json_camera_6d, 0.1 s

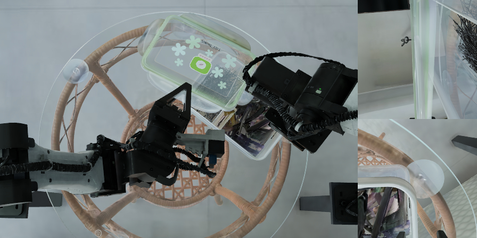R 207 18 788, 7 19 98, 77 61 -17, 27. L 13 -52 789, 45 -81 37, -13 35 93, 11. Camera 854, -1 -20 -98
{"right": {"position": [0.207, 0.018, 0.788], "rotation": [0.634, -0.766, 0.107, 0.771, 0.613, -0.172], "gripper": 0.027}, "left": {"position": [0.013, -0.052, 0.789], "rotation": [0.883, 0.468, -0.050, -0.135, 0.353, 0.926], "gripper": 0.011}}

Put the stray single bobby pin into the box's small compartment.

{"right": {"position": [0.196, 0.018, 0.798], "rotation": [0.615, -0.773, 0.153, 0.788, 0.604, -0.117], "gripper": 0.027}, "left": {"position": [0.017, -0.056, 0.772], "rotation": [0.883, 0.454, -0.116, -0.057, 0.350, 0.935], "gripper": 0.000}}
